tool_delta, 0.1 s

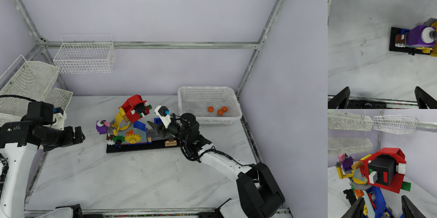R -38 623 478, -81 11 58, 57 -13 81, 53. L -358 619 360, 5 91 42, 97 -14 20, 93. Camera 891, 1 76 65, 100 -1 0

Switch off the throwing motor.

R511501502500504498501 L511496501502510515501
